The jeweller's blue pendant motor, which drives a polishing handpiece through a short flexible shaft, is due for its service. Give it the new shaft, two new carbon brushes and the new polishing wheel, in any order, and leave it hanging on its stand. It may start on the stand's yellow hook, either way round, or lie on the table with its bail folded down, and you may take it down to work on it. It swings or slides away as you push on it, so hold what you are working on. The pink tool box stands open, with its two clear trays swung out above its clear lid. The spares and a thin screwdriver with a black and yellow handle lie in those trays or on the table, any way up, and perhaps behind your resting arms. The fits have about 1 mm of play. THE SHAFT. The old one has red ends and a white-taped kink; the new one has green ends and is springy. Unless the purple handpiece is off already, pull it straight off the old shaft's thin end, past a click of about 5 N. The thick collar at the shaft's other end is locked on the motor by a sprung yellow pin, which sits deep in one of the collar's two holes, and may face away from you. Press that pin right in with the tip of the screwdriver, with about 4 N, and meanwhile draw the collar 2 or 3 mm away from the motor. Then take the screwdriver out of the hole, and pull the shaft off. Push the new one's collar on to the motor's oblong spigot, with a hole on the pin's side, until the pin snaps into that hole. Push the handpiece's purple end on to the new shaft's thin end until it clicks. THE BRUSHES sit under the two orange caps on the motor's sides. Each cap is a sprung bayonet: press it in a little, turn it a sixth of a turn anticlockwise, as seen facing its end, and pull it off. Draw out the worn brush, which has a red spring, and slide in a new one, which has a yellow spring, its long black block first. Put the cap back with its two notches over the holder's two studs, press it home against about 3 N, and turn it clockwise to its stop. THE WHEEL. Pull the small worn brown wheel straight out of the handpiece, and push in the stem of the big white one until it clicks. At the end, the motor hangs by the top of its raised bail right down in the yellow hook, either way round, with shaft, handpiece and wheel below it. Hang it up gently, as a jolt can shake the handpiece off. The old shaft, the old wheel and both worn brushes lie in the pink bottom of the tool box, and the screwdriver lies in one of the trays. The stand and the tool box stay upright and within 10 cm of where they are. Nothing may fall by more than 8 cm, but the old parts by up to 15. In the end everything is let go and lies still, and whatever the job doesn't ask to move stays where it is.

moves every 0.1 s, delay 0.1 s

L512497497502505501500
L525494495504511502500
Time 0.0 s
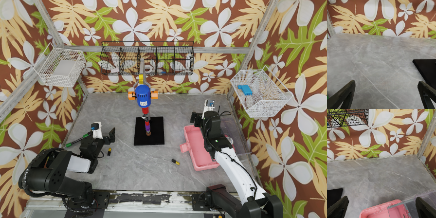C550 R556656376507533594599506490095 L419692374512520597599492490094

L548486495508519502493
L566475497512526502493
L579472493513530502471
L582470490514532502474
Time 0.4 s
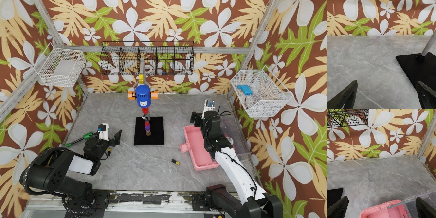C550 R556656376507533594599506490095 L434692371530518594595493471082

L578470489514530501472
L572472488513527500485
L560475489512522500492
L552476490511519499500
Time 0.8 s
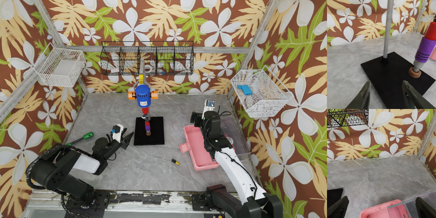C550 R556656376507533594599506490095 L455688367555513583583496445049

L537479494509513499500
L527481496508509499500
L513488499505505499500
L505496500502502500500
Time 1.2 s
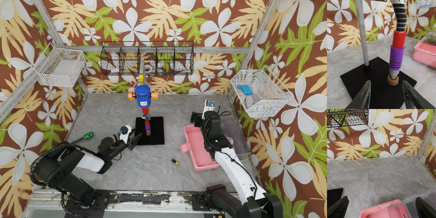C550 R556656376507533594599506490095 L469684363568509573573499432049

L502497501
L502496501
L502496501
L502496501
L502496501
L501496501
L501496501
L502496501
L502496501
L502496501
L502496501
L502496501
L502496501
L510496503500501499500
L519495506498502498500
L525495511499502497500
L525494516499502497500
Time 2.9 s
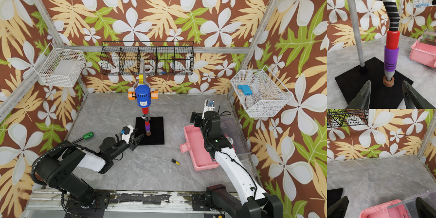C550 R556656376507533594599506490095 L471685362570509571571499430049

L520496519
L517494518
L515494516
L511495512
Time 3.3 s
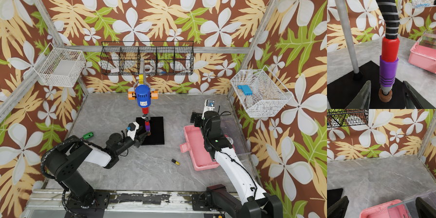C550 R556656376507533594599506490095 L479685367572509569570497428049

L509496511
L509495510502499499500
L510494510
L508494509
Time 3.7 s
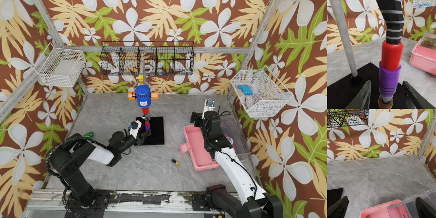C550 R556656376507533594599506490095 L481685369571510569570497429049

L504490505503500498500
L502488502504500498500
L502489501504501498500
L502489501504500498500
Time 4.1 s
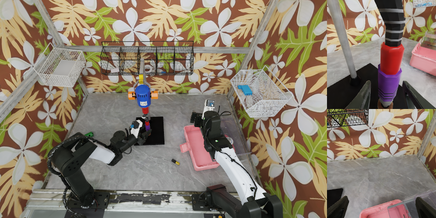C550 R556656376507533594599506490095 L482685370571509569570497428049

L501489501504500498500
L501489501504500498500
L501489501504500498500
L501489501504500498500
L501489501504500498500
L501489501504500498500
L501489501504500498500
L501490501504500498500
L501491501503500499500
L501493501
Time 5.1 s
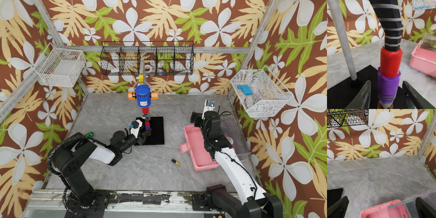C550 R556656376507533594599506490095 L482684370572507569570497428049

L501495501
L501495501
L501495501
L501495501
L501495501
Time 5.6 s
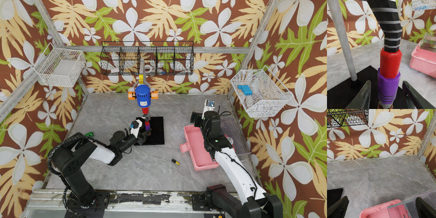C550 R556656376507533594599506490095 L482683370572507570570498428049

L501495501
L501496501
hold
hold
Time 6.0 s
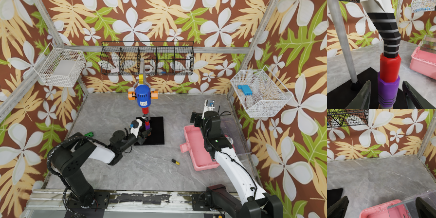C550 R556656376507533594599506490095 L482682371572506570570499428049

hold
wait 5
L500501499500500500464
L500501499500500500464
L500501499500500500480
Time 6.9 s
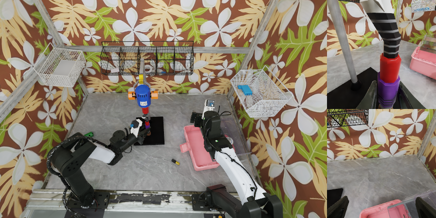C550 R556656376507533594599506490095 L482682371572506570570499428028

L500501500500500500488
L500501500500500500488
L500501500500500500488
L500500500
L500499500501500499490
L497530495492500505490
L494561489484500511490
L494558491485500510490
L495553492486500509490
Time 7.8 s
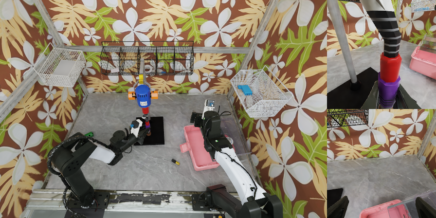C550 R556656376507533594599506490095 L482685370572509569570498428025

L496525496496500502490
L499498500506500495490
L500492502509500493490
L500490502510499493490
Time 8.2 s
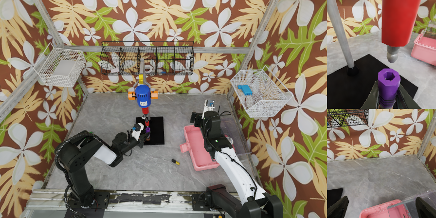C550 R556656376507533594599506490095 L482693369571515569570497428025

L500489502508499494490
L500489503506500495490
L500492502504500497490
L500496502502500498490
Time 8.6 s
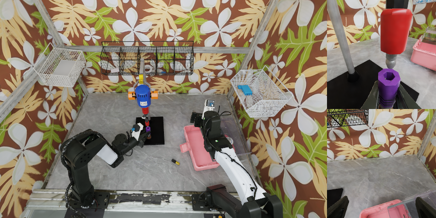C550 R556656376507533594599506490095 L482691370572508569569498428025

L500498502
L499498502
L499499502
L499499501
L499499501
L499499502
L499499502
L499499501
L499499502
L499499502
L499499501
L492494492503500497490
L484490482505501496490
L476493475503501497490
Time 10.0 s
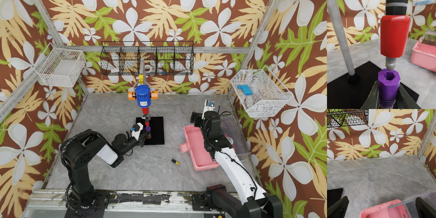C550 R556656376507533594599506490095 L482691369572507569569498428025

L474494472502501497490
L480501479492501496490
L486512485482501494490
L492516488475501493490
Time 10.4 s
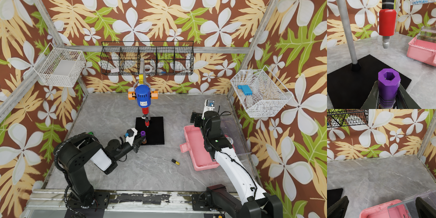C550 R556656376507533594599506490095 L475691362572509568569496428025

L493522488470500493490
L495521490468500494490
L497518493468499495490
L496521492466498498490
